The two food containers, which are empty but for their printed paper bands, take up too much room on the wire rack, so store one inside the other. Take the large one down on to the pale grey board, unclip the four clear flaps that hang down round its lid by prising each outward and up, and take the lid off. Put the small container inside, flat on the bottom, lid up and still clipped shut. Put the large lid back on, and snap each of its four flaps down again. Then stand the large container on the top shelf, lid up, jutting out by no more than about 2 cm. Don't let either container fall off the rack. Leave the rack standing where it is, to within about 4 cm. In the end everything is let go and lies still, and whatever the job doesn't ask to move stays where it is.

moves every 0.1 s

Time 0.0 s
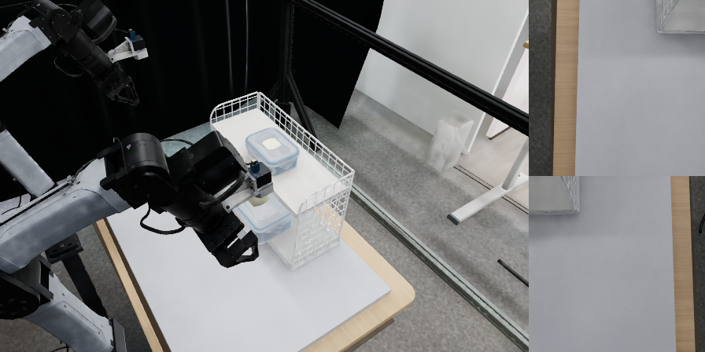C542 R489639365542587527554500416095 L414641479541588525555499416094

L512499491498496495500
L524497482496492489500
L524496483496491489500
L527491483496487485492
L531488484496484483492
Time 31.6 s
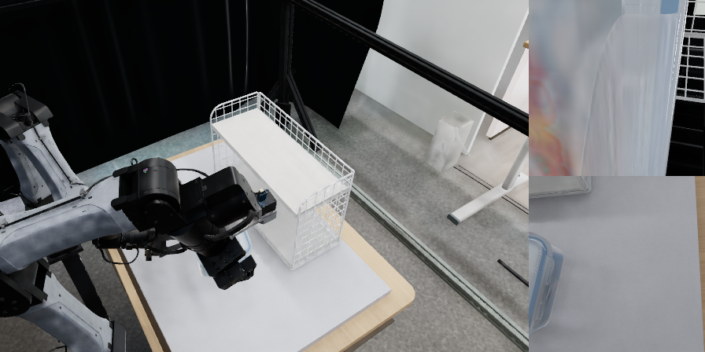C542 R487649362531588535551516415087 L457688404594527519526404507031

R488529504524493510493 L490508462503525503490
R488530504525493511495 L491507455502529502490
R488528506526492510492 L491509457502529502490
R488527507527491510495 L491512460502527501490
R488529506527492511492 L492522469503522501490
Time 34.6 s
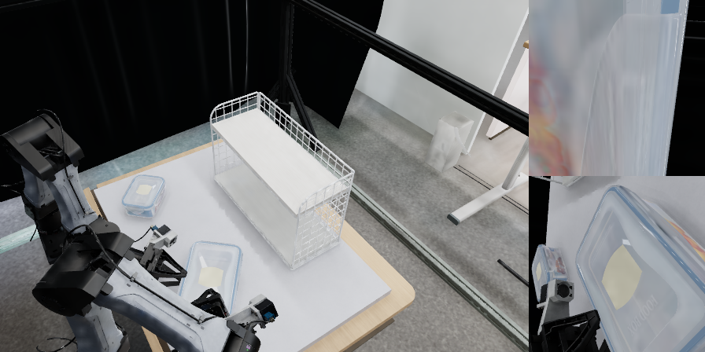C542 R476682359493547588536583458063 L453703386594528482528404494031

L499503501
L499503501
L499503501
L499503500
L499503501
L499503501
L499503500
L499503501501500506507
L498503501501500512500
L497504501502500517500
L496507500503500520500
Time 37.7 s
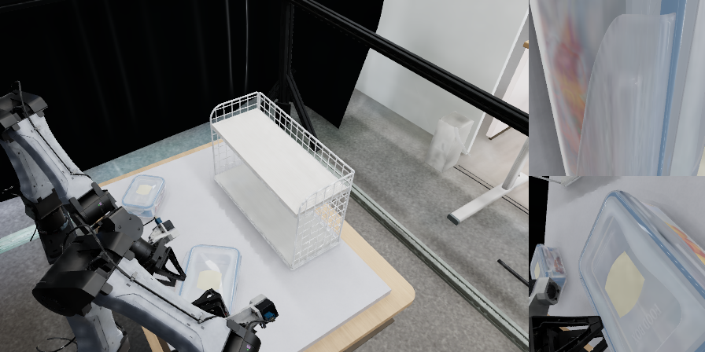C542 R476682358493548587536583457063 L450703384570569482569428491034

L501502506503499499500
L502500505502499498500
L502499505502499498500
L502500505502499498500
L502499505502499498500
L502500505503499498500
L502500505503499498500
L502500504
L502500504
L502500504
L502500504
L502500504502499499540
L502500504502499499540
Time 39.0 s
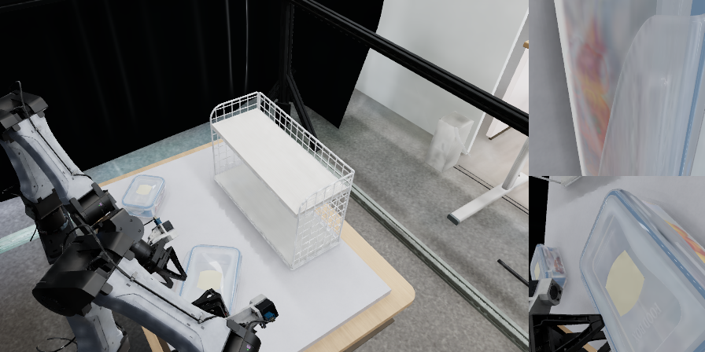C542 R476682358493548587536583457063 L449706385567572483571431489061

L504496503501499497530
L509488500499499494508
L509488500499499494500
L510487499498499494500
L509487497498499494500
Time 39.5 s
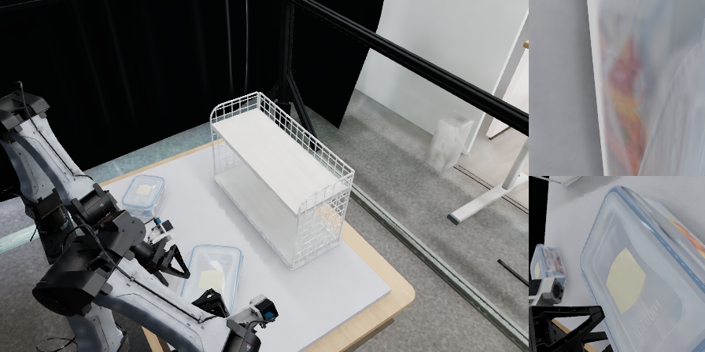C542 R476682358493548587536583457063 L448707387567573485572432488080

L508487495498499494500
R511498510503499505500 L503480495498500494500
R522496520506497511500 L498474496498500495500
R525495524508497513500 L495473497498500496500
R524498530510497516500 L492473499498502497500
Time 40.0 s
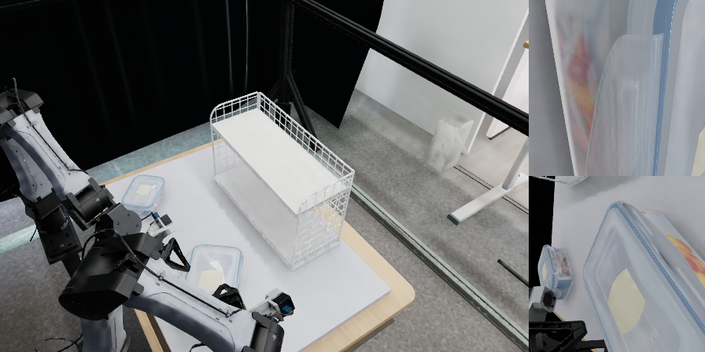C542 R483682363485545588533586461063 L449701387571569485568427490080

R521500533510499518500 L489477502499504499500
R518500529509499517500 L489483503499504500500
R515508529508500517500 L489487505499507499500
R513515528507501517500 L490491508498510499500
R512518528507501516500 L491492509498511499500
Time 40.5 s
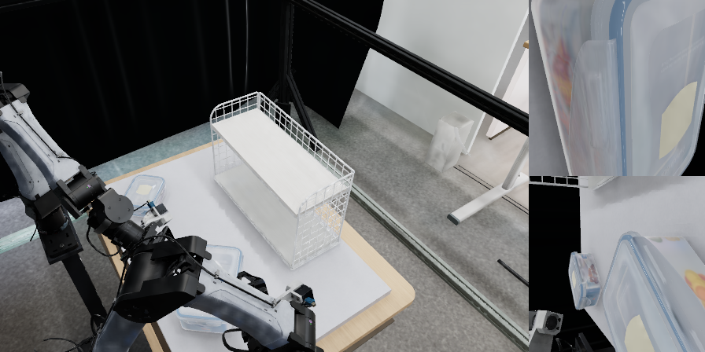C542 R489687373473534590517594469063 L447695391572567482566426488080

R509524529506500514500 L494488508497514496495
R509528528505500512500 L495485505495517494495
R507526525505500510500 L496486504495517494495
R500527522504501508500 L497484504494520492494
R494524518504501506500 L498481503494521490495
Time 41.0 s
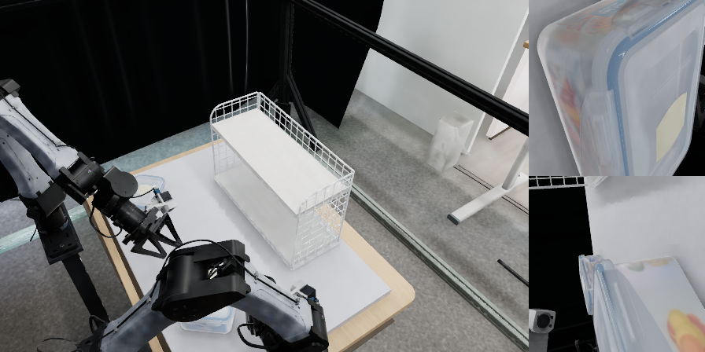C542 R491698382466527590505596473063 L446694399572563472561423482071

R493517514503502505500 L498483500495519491500
R488514510503502505500 L497481498495520490500
R486511507502502504500 L497480497494521490500
R485509505502502503500 L497481500494520490500
R490506505 L497482495495516492500
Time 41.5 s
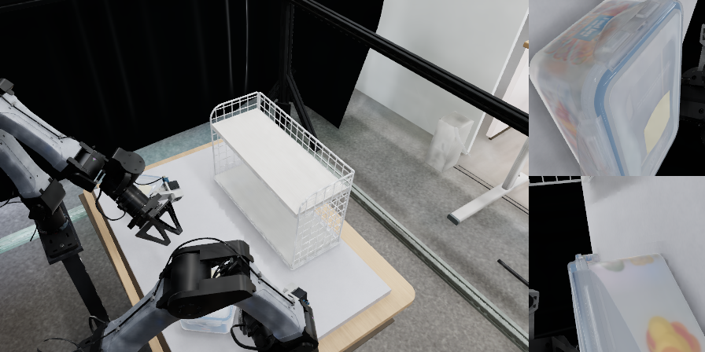C542 R486704385466525591501597474063 L446691406571558460553418477070

R492502505 L496483491495516492495
R493499504 L496484492496515492495
R491498504 L497484497496513492494
R492497504 L497484497496513492500
R492496504 L497484496496513493500
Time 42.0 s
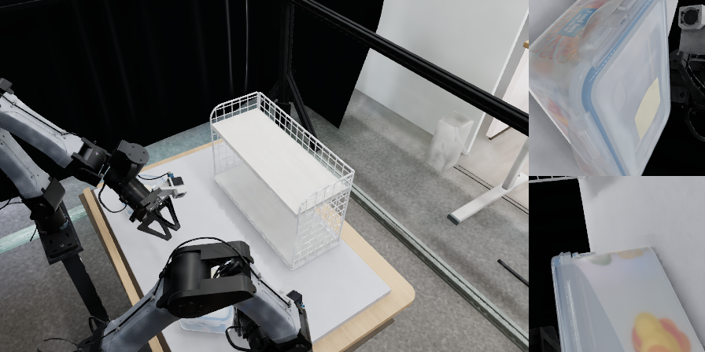C542 R484706385466524591500597474063 L445689408569553452546416473063

R492495504 L497485496496513493500
R493494504 L497486494496511494500
R495494504 L498488491496509495500
R496494504501500500495 L498489490497507496500
R496494504501500500495 L499490491497506497500
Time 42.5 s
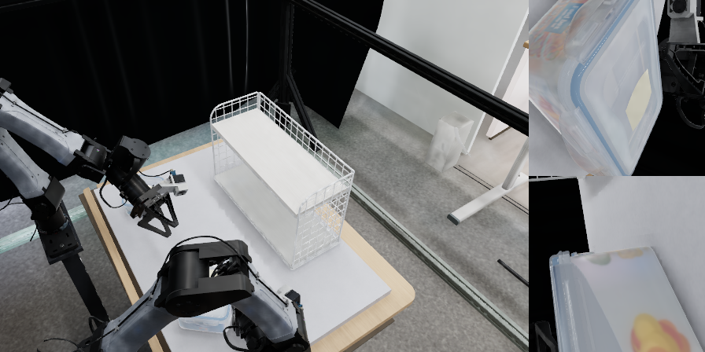C542 R483706385466524591501597474060 L445688409568551447542414472063

R496493503501500500494 L499490492497505497500
R496494503502500500494 L500490492497505497500
R498496502501500501494 L500491494498504497500
R498498501501500501494 L501492496499503497500
R498499500501500501494 L502493497499502498500
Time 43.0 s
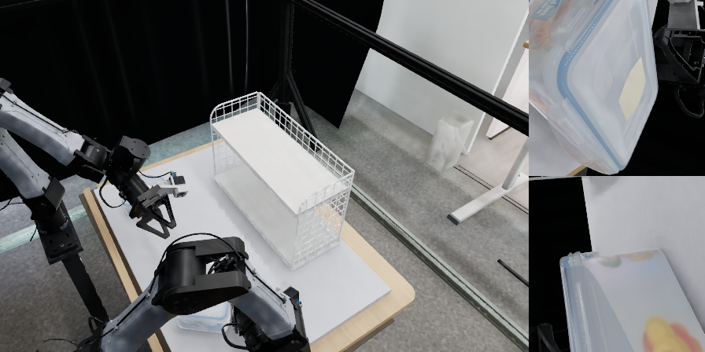C542 R483705386466524591502597476049 L444687407566549443541413472063

R498499500500500501494 L503494499
R499499499500500501494 L503494500
R499499499500500501494 L502496501
R499499499500500501494 L501499501
R500500500500500500494
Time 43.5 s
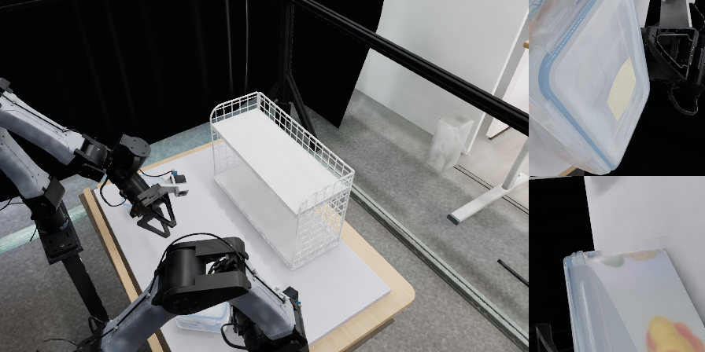C542 R482704386466523591501597476039 L444686407566548442539412472063

R500501500500500500494
R501501500500500500494
R501501500500500500494
R501501500500500500495
R500502499499500500494
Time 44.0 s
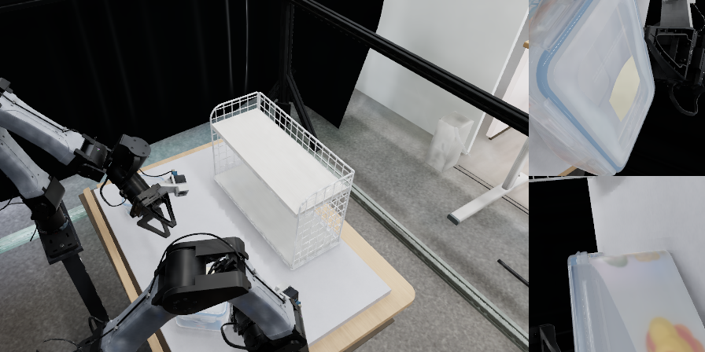C542 R482704386467522592500597477033 L444686407566548442539412472063

R500502499499499499494
R500503499499499499495
R500503499499499499507
R500503499
R500503499
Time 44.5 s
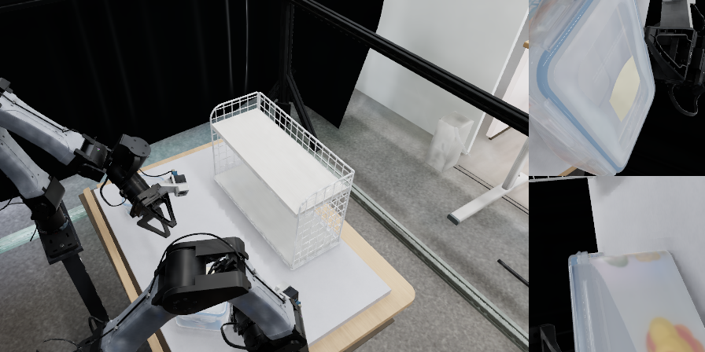C542 R483704386467522592500597477033 L444686407566548442539412472063

R500502499
R500502499
R500502499
R500502499
R500502499
R500502499
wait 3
R501501500499500494500
R502501499499500488500
R502501499498500483500
R502502499498500481500
R503502500498500481500
R504503500498500480500
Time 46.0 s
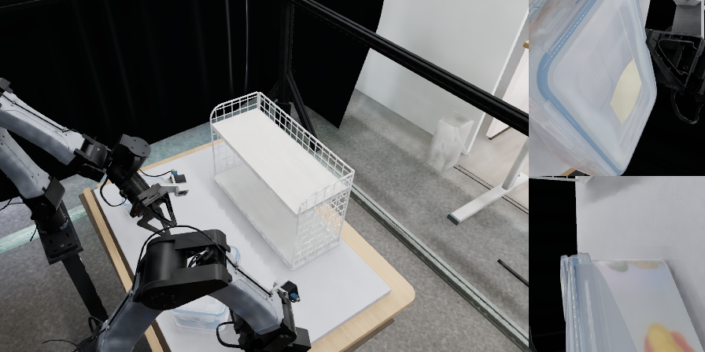C542 R483703386472529591518595475033 L444686407566548442539412472063

R504503501498500480500
R504503501498500479500
R504503501498499479500
R504503501498499478500
R503504502499499484500
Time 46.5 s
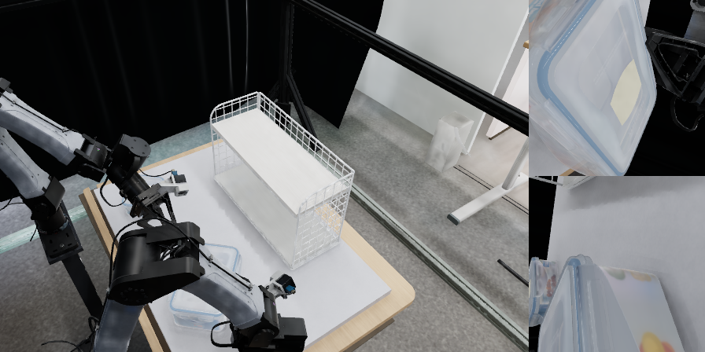C542 R484702386480537591538588473033 L444686407566548442539412472063

R503504502499499489500
R502504502499499493500
R501504502499499495500
R501504502499499496500
R501504502499499496500
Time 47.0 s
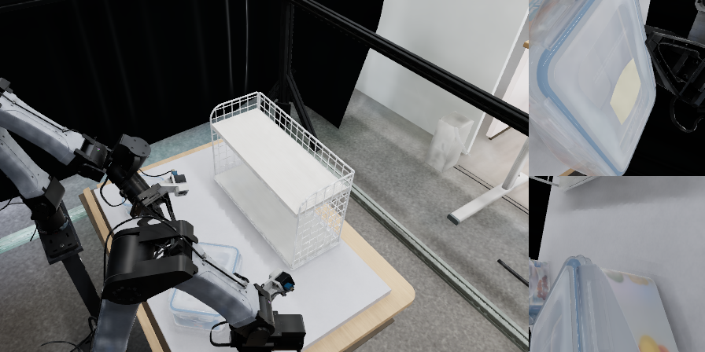C542 R484702386481538591543586472033 L444686407566548442539412472063

R500504501499499497500
R500504500
R499503500
R499503500
R499503500
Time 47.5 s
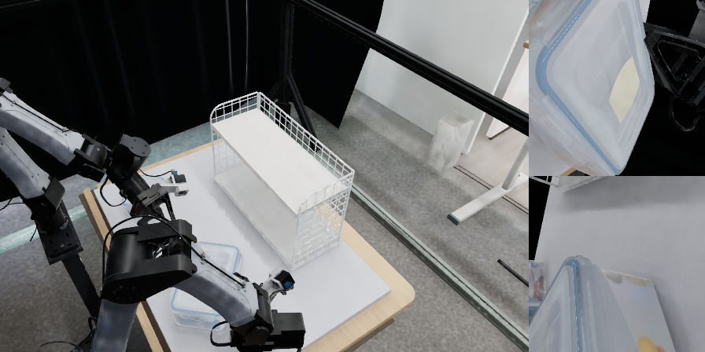C542 R484703386482538591545585473033 L444686407566548442539412472063

R499503499
R499503499
R498503499
R499503499
R498503499
R498503499499500501540
R499503499499500501540
